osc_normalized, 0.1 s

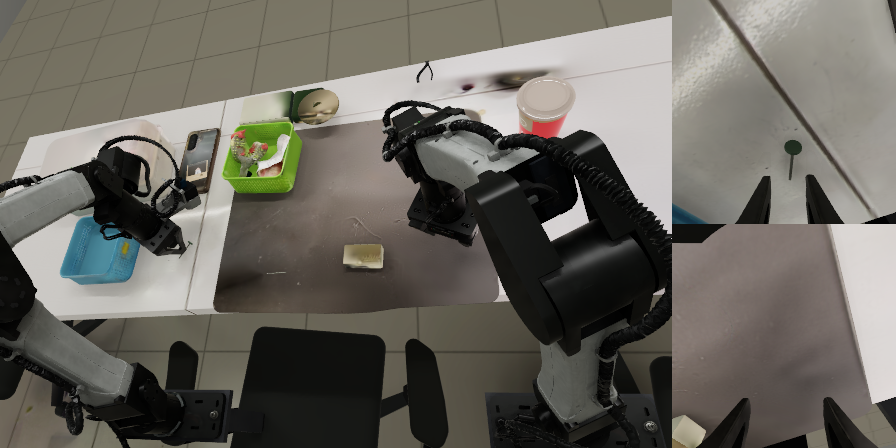R 281 -178 42, -6 -2 -100, -45 -89 5, 55. L 314 364 28, -2 -1 -100, -57 -82 2, 24. Camera -27 -189 717, 44 27 -86, 4 -96 -28

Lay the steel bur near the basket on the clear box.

[0.015, -0.084, -0.006, -0.004, -0.001, -0.059, -0.03, -0.007, 0.000, -0.010, 0.001, -0.001, -0.006, 0.49]
